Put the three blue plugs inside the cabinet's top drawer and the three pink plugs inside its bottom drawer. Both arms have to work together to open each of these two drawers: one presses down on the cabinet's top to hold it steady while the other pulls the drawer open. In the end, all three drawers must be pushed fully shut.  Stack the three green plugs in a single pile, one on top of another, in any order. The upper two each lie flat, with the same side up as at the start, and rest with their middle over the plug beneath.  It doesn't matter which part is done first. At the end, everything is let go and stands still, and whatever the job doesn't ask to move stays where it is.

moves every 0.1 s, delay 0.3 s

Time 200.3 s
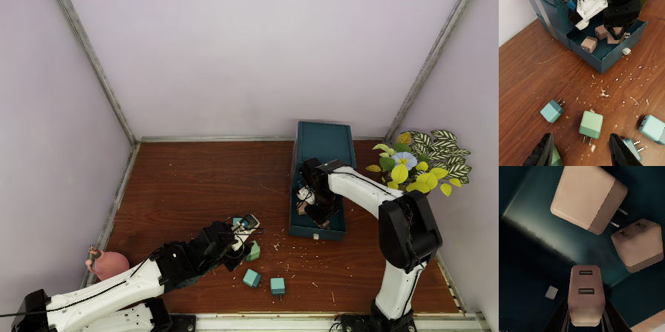C551 R561711359515599501578487561028 L498681332552561560566516426052

R498503503
R499501501
hold
R499501500500500500514
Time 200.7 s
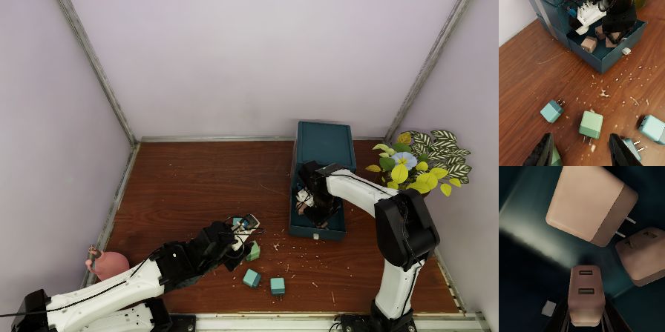C551 R561713361514599503578487561028 L498681332552561560566516426052

R500501500500500500511
R500501499500500500509
R500500499
hold
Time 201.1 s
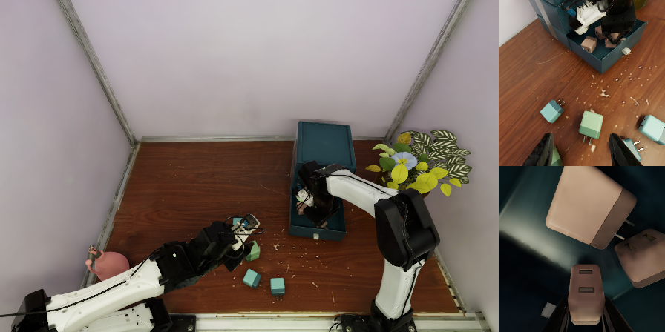C551 R561713361514599504578487561039 L498681332552561560566516426052

hold
R499490500
R499481500
R500464500
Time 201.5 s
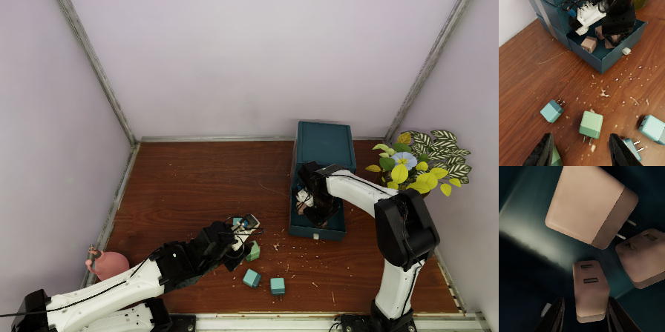C551 R561713361514599503578487561039 L498681332552561560566516426052

R499450501
R498443496503502501500
R499442488504503502500
R498452473508507503500
R494462463512511505500
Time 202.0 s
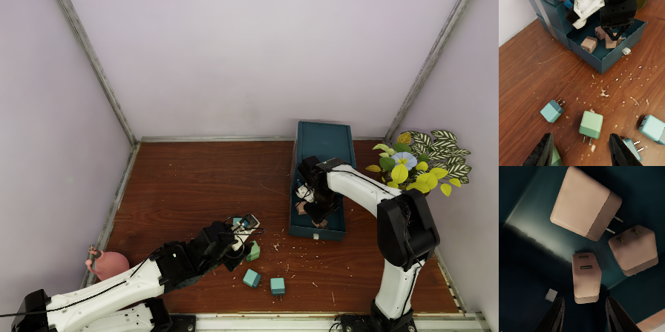C551 R560705362514599503578487561039 L498681332552561560566516426052

R491478456516515506500
R491491458518519506500
R492503469521522507500
R492509479523524507500
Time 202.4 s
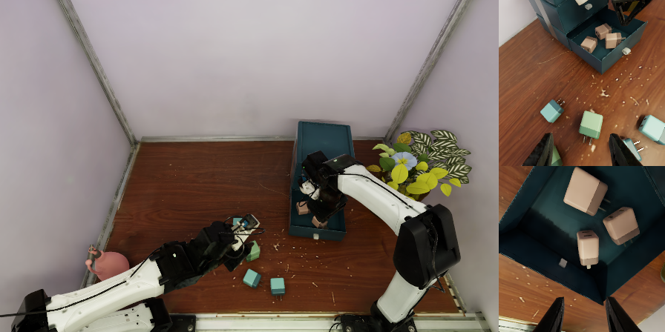C551 R559694351512599510582485555039 L498681332552561560566516426052

R492513488525525508500
R491513495527525509500
R491513503528525511500
R492511509528525513500
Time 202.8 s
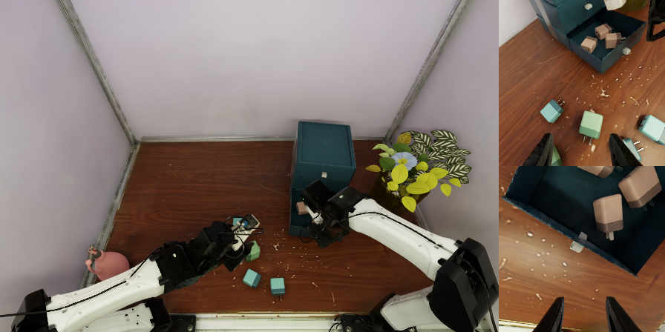C551 R558699337513597523590479539039 L498681332552561560566516426052

R492502514523520511500
R491500517523518513500
R490499518523517513500
R493500514520514512500
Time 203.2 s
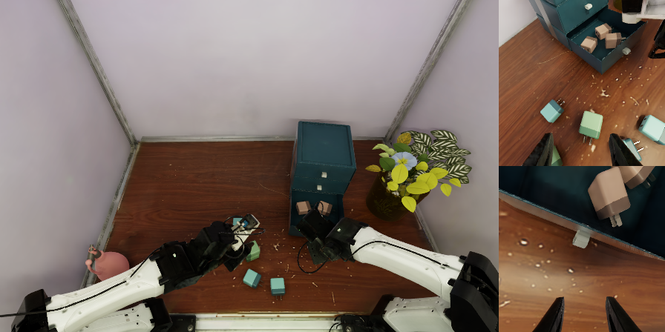C551 R558707333514591538596478518038 L498681332552561560566516426052

R492497515519513512500
R491494517519512513500
R491495516519511512500
R492494515517510511500
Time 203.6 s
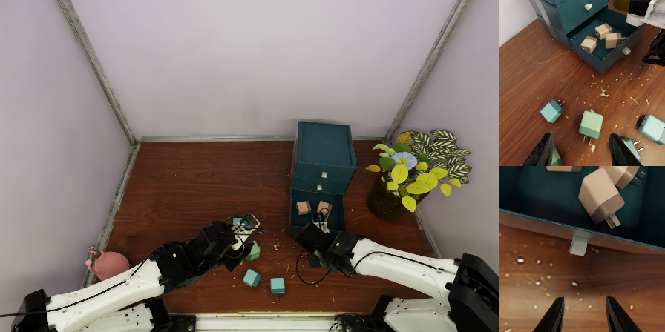C551 R557711335513586549598483504038 L498681332552561560566516426052

R491494515517510511500
R491494516517509512500
R493494514515508510500
R494493512512506508500
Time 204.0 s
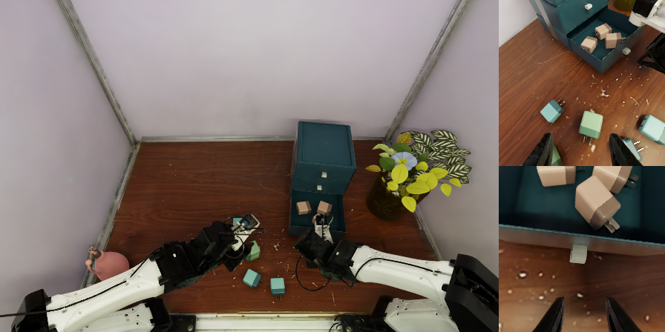C551 R556713337511581557599490494038 L498681332552561560566516426052

R493490511509505506500
R494490509507503505500
R496491507506503504500
R496491506506502503500
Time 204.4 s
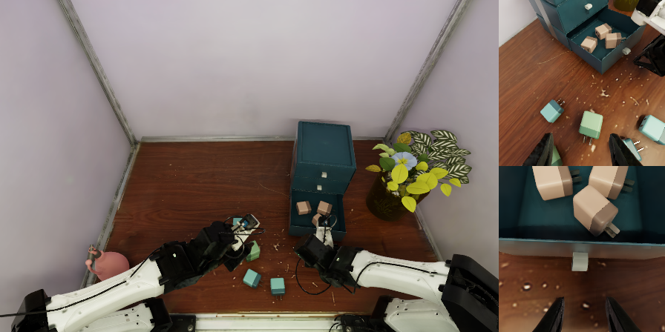C551 R555714338510577563599496489038 L498681332552561560566516426052

R497492505505502503500
R498494504503501502500
R499496503
R500497501
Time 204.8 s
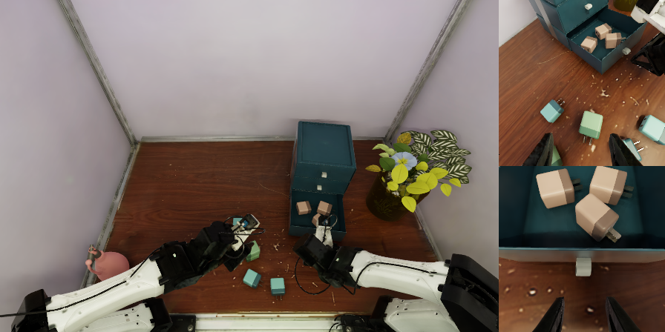C551 R555713339509575566599499488038 L498681332552561560566516426052

hold
hold
hold
hold
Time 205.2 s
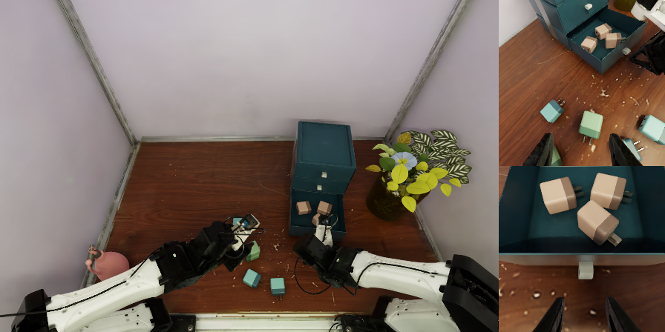C551 R554711340508574567599500487038 L498681332552561560566516426052

hold
R501503506 L507493510501501499489
R502505512 L514486520502502498489
R502507519501499499500 L522477530503503496479
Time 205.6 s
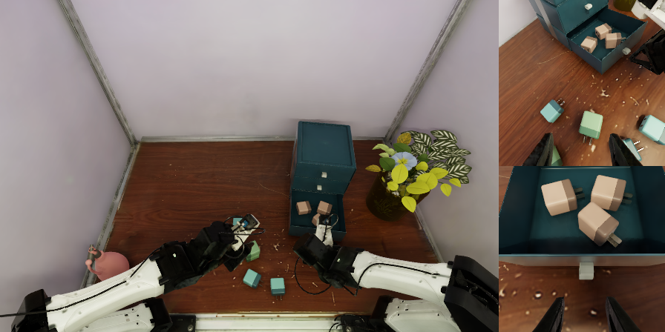C551 R554711340508574567599501487038 L498681332552561560566516426052

R500508522502498499500 L529466534504504493485
R497508524502497499500 L532460535506506491492
R496507518502496500500 L527466527505506492500
R496505521504496500500 L526469526505506492489
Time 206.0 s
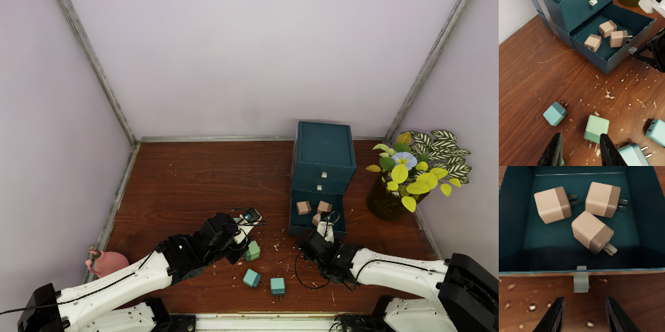C551 R556712345511572568599500484038 L500680339551563559566516426027

R496502526507496500500 L527469528504506492489
R498502532510497500500 L529466533504506491494
R497501527509497500500 L526469528504506492500
R497499529511497500500 L526470527503506492493
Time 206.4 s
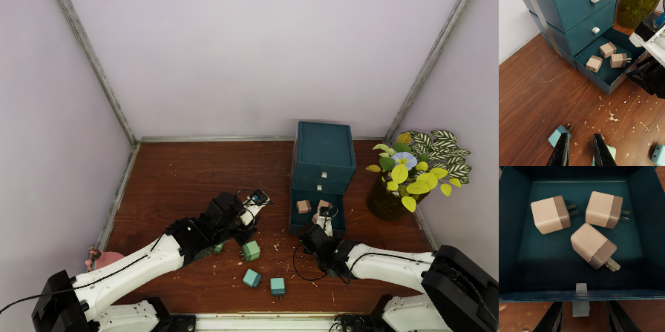C551 R557713351512570571599499485038 L506673347556559558564514424017

R497496533513497500500 L527471529503507492493
R499496537515498499500 L529469535502507491500
R499494531513498500500 L524474528503506492500
R499492532515498500500 L526475527503506492500
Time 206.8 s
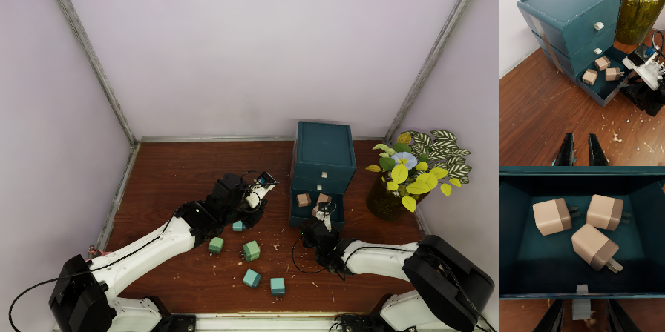C551 R558715359512564576599498486038 L513667357561555557562511422010

R499490535516498500500 L528476528502507492500
R500491539517499499500 L531474536502507491500
R499491532514498500500 L524479529502505493500
R497487531514498501500 L525482528502505493500
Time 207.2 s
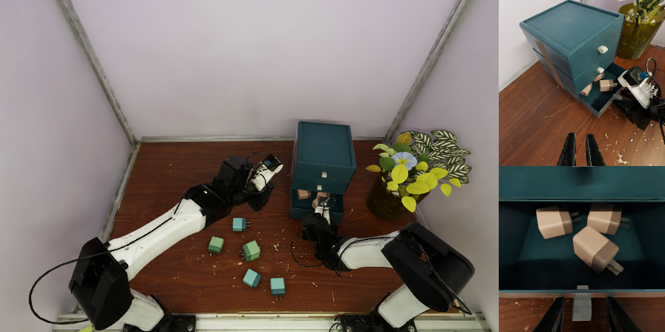C551 R559716367512556582599498486038 L519662366566551554560508420010

R496484533514498501500 L527483529502506493500
R495485535514498501500 L532483536502506492500
R494486530512498502500 L525488530502505494500
R494487525510497502500 L525491529502504494490
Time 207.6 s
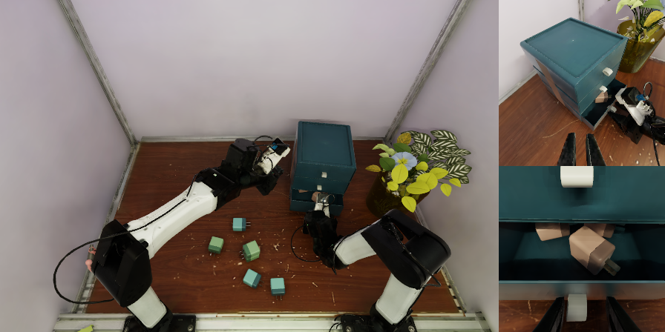C551 R561717374514548587599496486038 L526657376571547552557505418010

R494487522508497503500 L528492530502505494490
R494490523507497503500 L532492536503505494500
R493492519505497502500 L525495529502504495500
R493494516504496502500 L525501528501503496500
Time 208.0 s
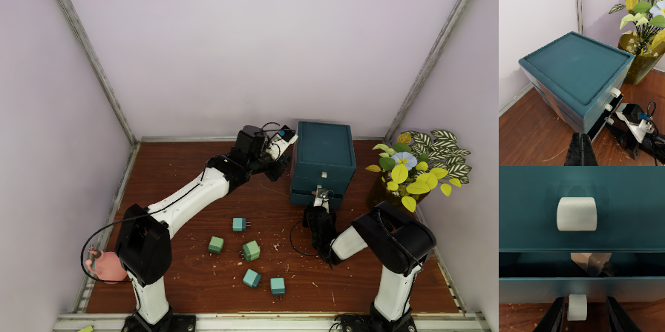C551 R562715381515542590599497485038 L533656386575544550555503416000

R493495514503496502500 L526503529501503496500
R494496514503496502500 L531504534502503496500
R493497513503497502500 L524508526500502498500
R493497510503497502500 L522512524499502499500
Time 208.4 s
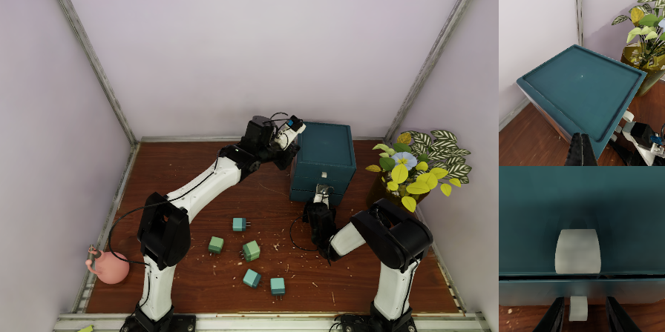C551 R562714384515540590599497485038 L541655396577539550553503415000

R493496509503497502500 L523512525
R493495509503497502500 L519508520
R493495509503497502500 L511511510
R493495509503497502500 L504513500497502501500
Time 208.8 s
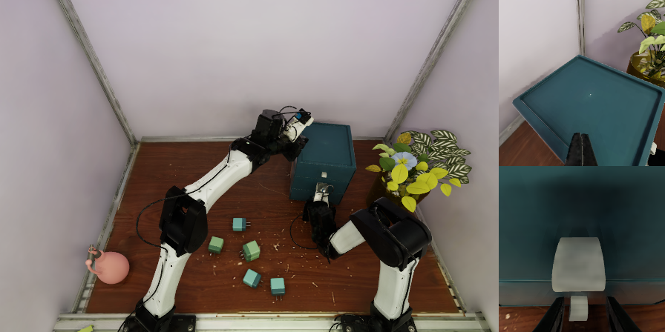C551 R562715385515540590599497485038 L548656406579536550552504415000

R494495508503498503500 L504508499
R496494506503498503500 L504509500
R497494504503499502500 L503512500498501500500
R496494495 L503515500497501501500
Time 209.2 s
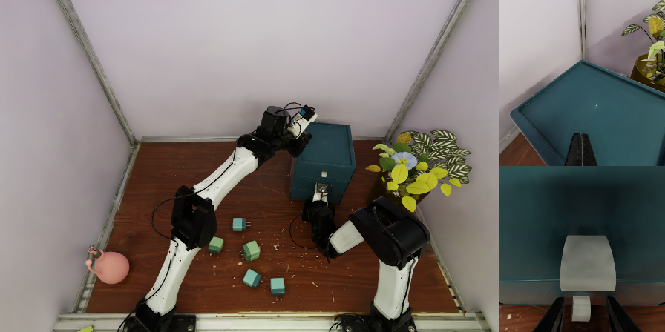C551 R561715386514540591599497486038 L550657408579537549552503415000

R495495487 L502517500497501501500
R495489475 L502517500497501501500
R496484464 L502519500497501502500
R500473462500502499500 L502517501497501501500
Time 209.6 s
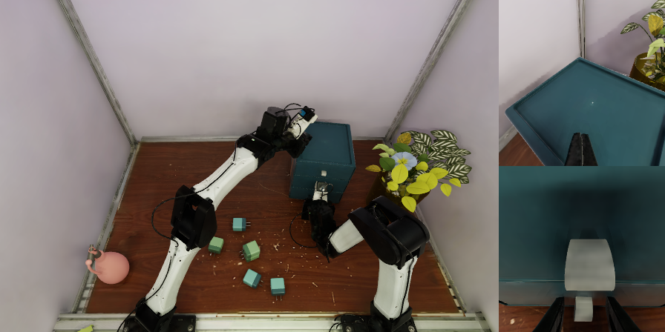C551 R560714387512538592599499487038 L550658408579537549551503414000

R504467468500503499500 L502516501
R509476473498504497500 L502517501497501501500
R512482477495504495500 L502517501497500502500
R512486479492504493500 L502514501
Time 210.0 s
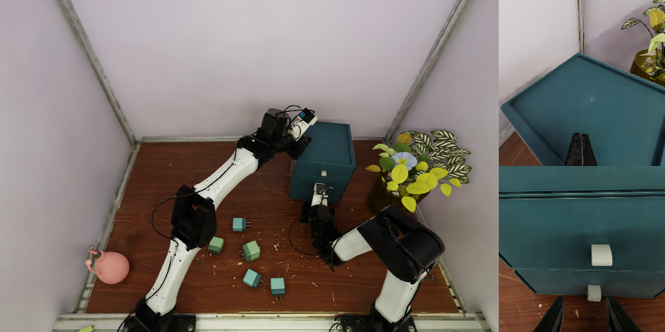C551 R556702380508531595599504490038 L550661407579539548551502414000

R511484481492503493500 L502516501
R509476485494503494500 L501518501497500502500
R507475487494502494500 L501518501497500502500
R507480488493502493500 L502515501
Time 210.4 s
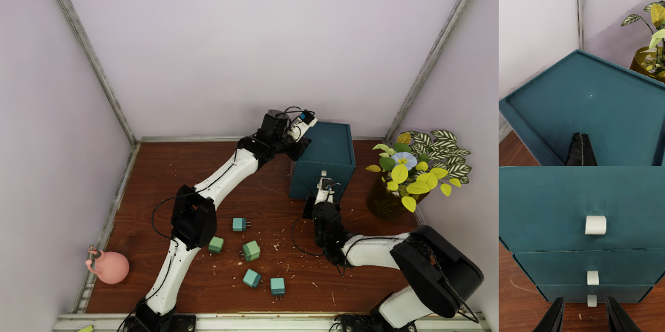C551 R557689377509528595599505489038 L550662407579540547551501414000

R507493488492502493500 L502515501
R506498488492501492500 L501518501
R506501488492501493500 L500519501
R505497488494501493500 L500518501
